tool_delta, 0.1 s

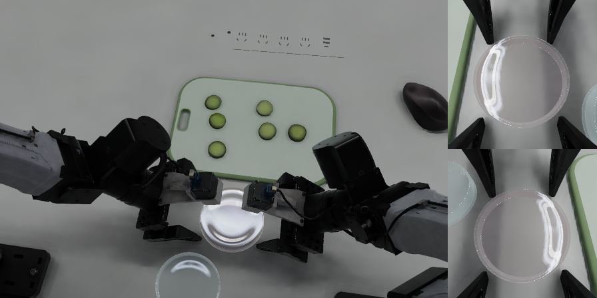R 62 708 222, -68 72 10, 14 -1 99, 79. L -50 708 237, 68 72 -10, -14 0 -99, 79. Camera 723, -1 89 45, 100 1 0

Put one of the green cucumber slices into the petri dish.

R500499500501500500501 L499500499500500500501
